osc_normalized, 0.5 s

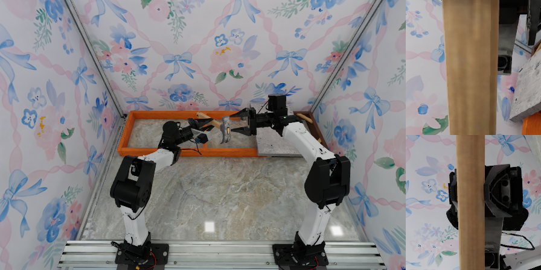R 426 -51 292, 0 99 -13, -52 -11 -85, 56. L 451 35 263, 41 -90 14, -39 -30 -87, 26. Camera -108 68 889, 62 1 -79, 1 -100 0

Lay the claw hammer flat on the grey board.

[0.003, 0.334, -0.027, 0.004, -0.037, 0.004, -0.08, 0.000, 0.000, 0.007, -0.002, -0.003, 0.005, 1.00]
